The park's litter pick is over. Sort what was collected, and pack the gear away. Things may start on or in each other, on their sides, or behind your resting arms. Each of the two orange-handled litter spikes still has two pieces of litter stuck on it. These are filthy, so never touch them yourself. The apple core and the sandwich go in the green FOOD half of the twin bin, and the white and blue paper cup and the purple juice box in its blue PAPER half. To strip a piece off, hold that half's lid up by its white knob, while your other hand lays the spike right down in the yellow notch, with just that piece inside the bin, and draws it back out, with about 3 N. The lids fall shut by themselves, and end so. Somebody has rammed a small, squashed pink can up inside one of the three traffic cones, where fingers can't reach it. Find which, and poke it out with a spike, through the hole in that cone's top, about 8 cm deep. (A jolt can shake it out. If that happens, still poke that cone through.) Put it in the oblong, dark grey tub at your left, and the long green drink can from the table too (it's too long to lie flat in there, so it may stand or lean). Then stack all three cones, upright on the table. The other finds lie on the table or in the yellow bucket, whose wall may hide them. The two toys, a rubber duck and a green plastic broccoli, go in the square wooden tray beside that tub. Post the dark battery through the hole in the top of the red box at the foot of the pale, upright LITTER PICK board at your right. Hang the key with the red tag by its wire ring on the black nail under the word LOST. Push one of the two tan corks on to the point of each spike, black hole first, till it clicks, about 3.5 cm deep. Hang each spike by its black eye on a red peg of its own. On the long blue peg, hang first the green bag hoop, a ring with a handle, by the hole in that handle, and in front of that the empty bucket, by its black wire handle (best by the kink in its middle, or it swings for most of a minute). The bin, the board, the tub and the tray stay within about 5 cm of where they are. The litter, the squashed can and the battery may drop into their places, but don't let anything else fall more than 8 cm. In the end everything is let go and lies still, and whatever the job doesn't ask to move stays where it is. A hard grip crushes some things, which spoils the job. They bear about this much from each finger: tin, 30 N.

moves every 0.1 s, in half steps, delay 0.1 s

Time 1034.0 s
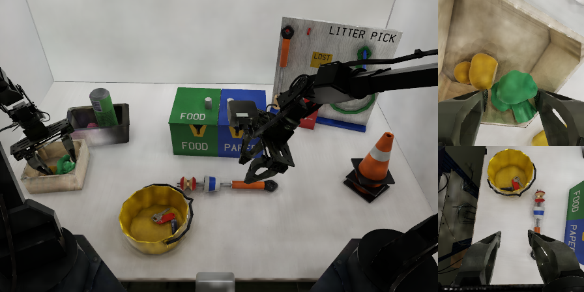C544 R516628366450586492488503599047 L400660394530594486418518445059

L496508501
L496506504
L497506503
L496506504
L496506504
L496506504
L496506504
L496506504
L497506503
L497506503
L497506500
L496504501
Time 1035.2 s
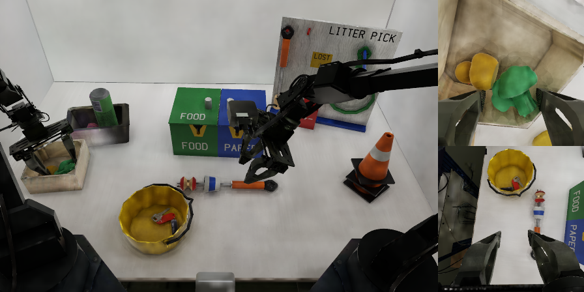C544 R516628366450586492488503599047 L400660394530594486418518445064

L497504503
R480510500497494494500 L489476506
R460518500493486487500 L482446510
R442522498492480483500 L472422514
R453516495493484487500 L472428520
R452518497496484484500 L469424520
R446522500497484480500 L467416521
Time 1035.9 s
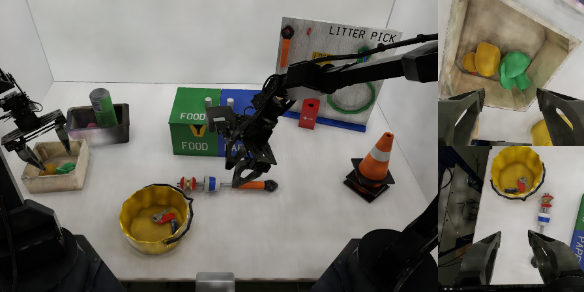C544 R509632366459590483480510598047 L398652395531594485418518445065

R431526498499480479500 L466404522
R446518497500484486500 L472424517
R443520497502486484500 L477452511
R436522501504486482500 L486472508
R421528497506482477500 L489478508
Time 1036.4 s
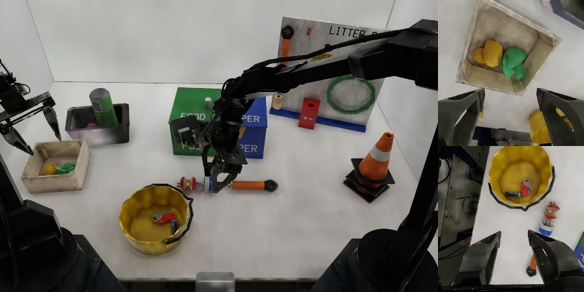C544 R497637366474594478472515595047 L395641396531594484418518445065

R439518495506486486500 L487480510
R439518498510488487500 L487480510
R435520502513492485500 L487480510506498503500
R425522501514490483500 L493484507
R439516495511490489500 L496490504
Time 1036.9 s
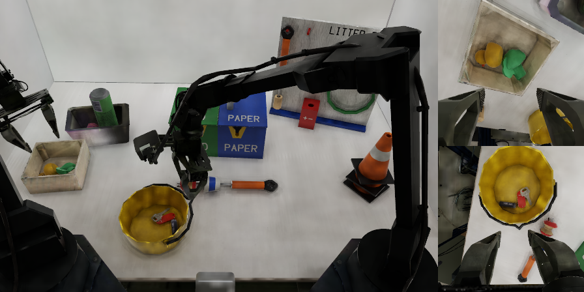C544 R484643366490598481468515593047 L394639397531594486418518445065

R446510500511494492500 L497496503
R452508503513496493500
R453506501514496494500
R459502498511496497500
R465500498510496499500
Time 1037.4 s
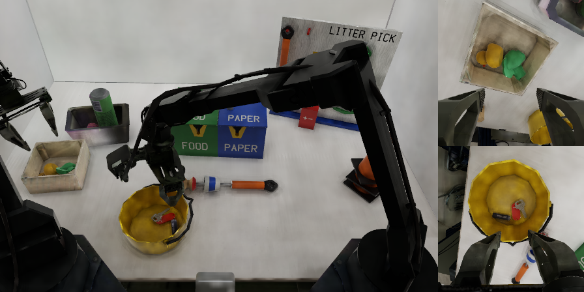C544 R473648365499599488465510593047 L393639398530594487419518445065

R470498501509498497500
R473496501507498499500
R475492500506498500500
R479492498506498500500
R479492498506498500500
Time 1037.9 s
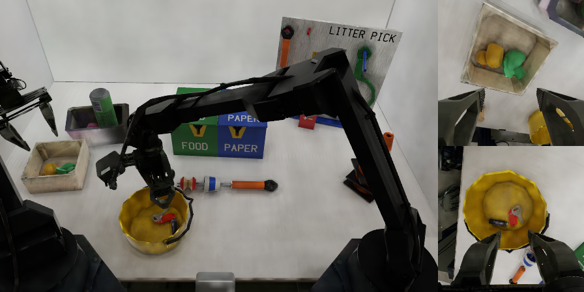C544 R469650365502600491465509593047 L393639398530594487419518445065

R477492500507498501500
R479492498506498503500
R483490500
R486488500
R487486499
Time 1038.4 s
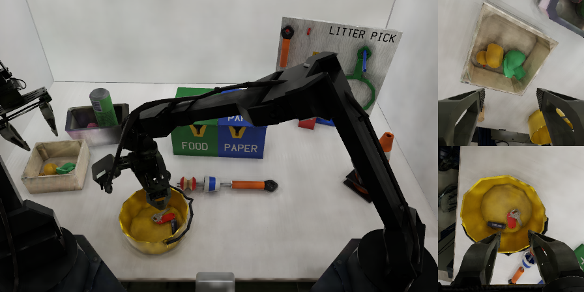C544 R468651365503600493465508593047 L393639398530594487419518445065

R487486499
R487488499
R490488499
R494488500
R496492501
R497492503
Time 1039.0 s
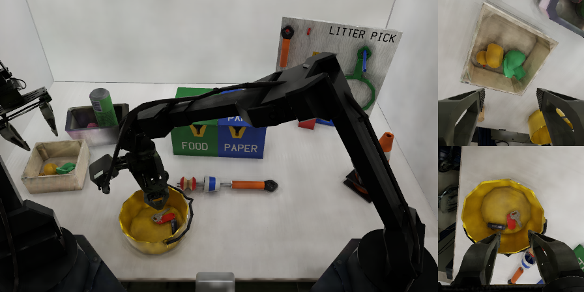C544 R467650365502600494465506593047 L393639398530594487419518445065

R496492501
R496492501
R499492501
hold
hold
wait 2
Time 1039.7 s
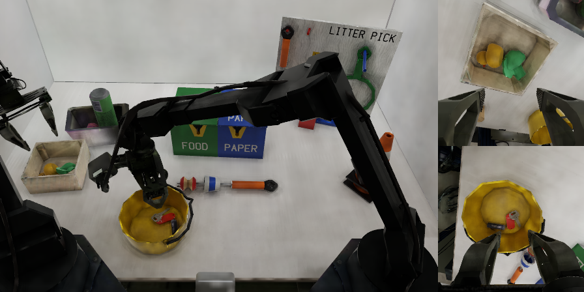C544 R466649365501600494465506593047 L393639398530594487419518445065

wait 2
R496518496506496483500
R492534491512494469500
R493558487512494469500
R500568489507494479500
R506554497503498489500
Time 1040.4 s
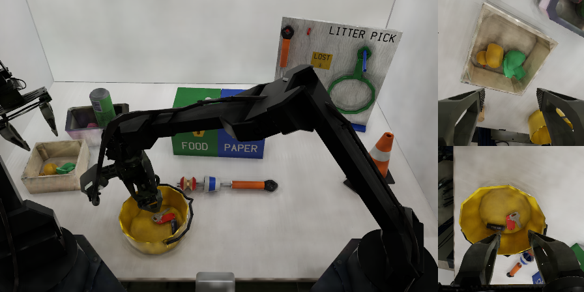C544 R465653364514599500463505593047 L393639398530594487419518445065

R510550504501500493500
R508548506
R510548504
R511540503
R514538503
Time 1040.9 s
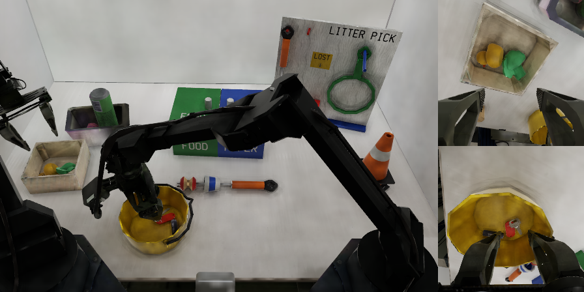C544 R464659364516599502462504592047 L393639398530594487419518445065

R517538503497500494500
R518540502497502494500
R518534502497502494500
R517532500497502494500
R518534502497502494500
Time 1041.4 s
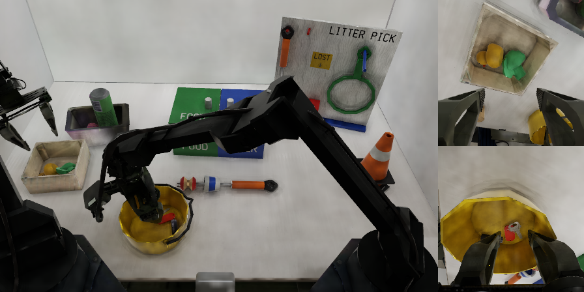C544 R464662364515599502462504592047 L393639398530594487419518445065

R518536499497502494500
R518534502499502493500
R517530500497502494500
R517528500497500494500
R517526500497500494500
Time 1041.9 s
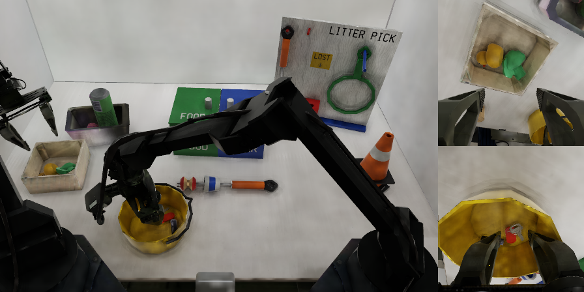C544 R464663364515599502462504592047 L393639398530594487419518445065

R518526502497502494500
R517524500499502493494
R514520503499500496494
R508510503500500497489
R504504501500500497489
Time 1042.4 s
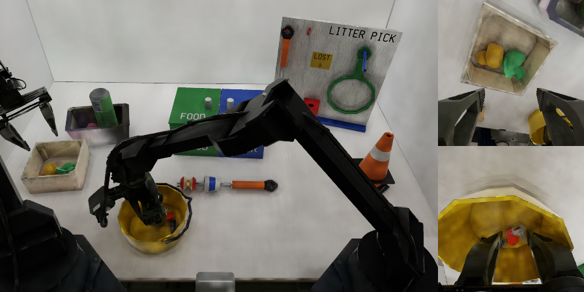C544 R466666364517598501462505593041 L393639398530594487419518445065

R501502501500500500489
R500502500500500500489
R499500499500500500494
R500500500500500500494
R499502499500500500494
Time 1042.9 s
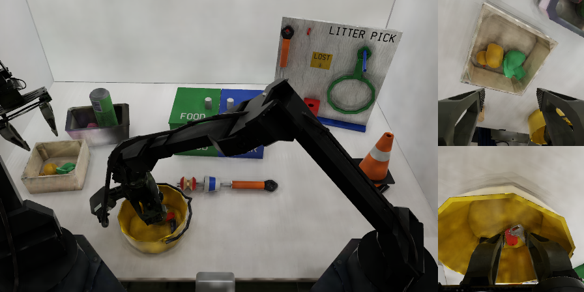C544 R466666364518598502463505593034 L393639398530594487419518445065

R501502499500500500504
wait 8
R500462500
R499420501
R496424501
R489442503
R489466506
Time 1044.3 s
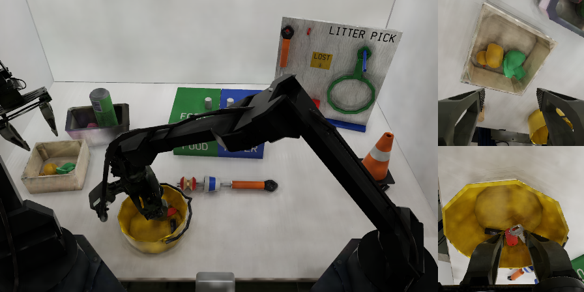C544 R468661364520598501463507593034 L393639398530594487419518445065

R487470504
R487470504501500507500
R487470504501500507500
R491478506
R493488501
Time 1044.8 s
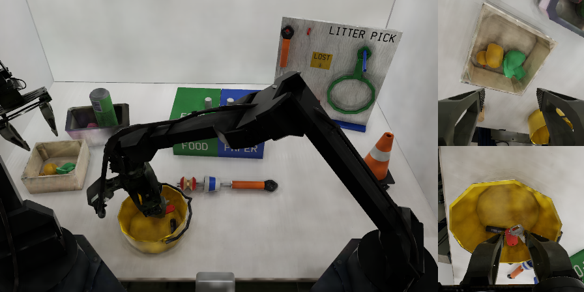C544 R467658364518598501463506593034 L393639398530594487419518445065

R496492501
R496496501
hold
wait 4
R507462507
R515426513500502503500
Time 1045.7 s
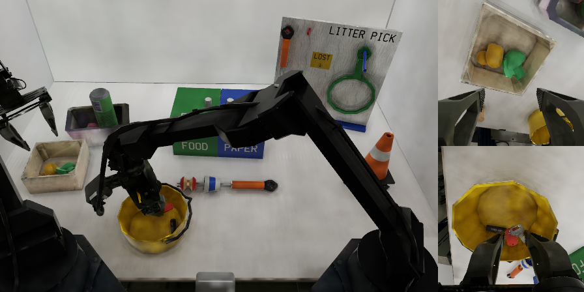C544 R467656364518598501463506593034 L393639398530594487419518445065

R527426521500512508500
R541452527499522513500
R551478531497526514500
R555490533497528514500
R554494531497530514500
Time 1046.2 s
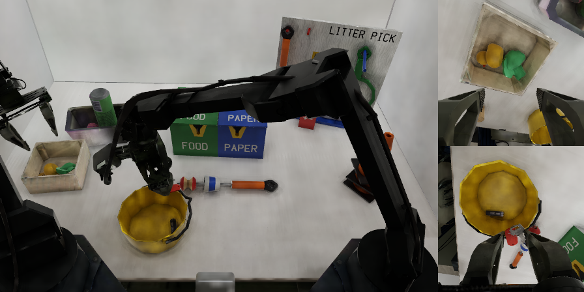C544 R474643370507600499474502597034 L393639398530594487419518445065

R554496529497530514500
R552496527500530514500
R549496527500530514500
R551498526500530514500
R551498526499530513500
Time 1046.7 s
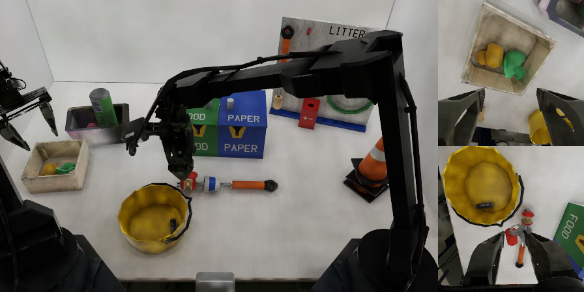C544 R483639377495600500493500600034 L393639398530594487419518445065

R552500527499532513500
R549500527500532514500
R548502526501530513500
R547500524501530513500
R548504523501530513500
